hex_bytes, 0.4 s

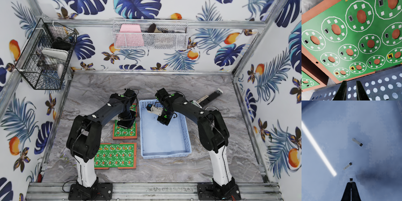R 89 947 478, -14 99 3, 45 3 89, 2. L -95 917 433, 14 99 -4, 39 -2 92, 16. Camera 981, 2 84 55, 100 -2 0

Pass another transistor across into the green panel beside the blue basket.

8797A577C7CE94377CFFF7C18557257266EAB62D43
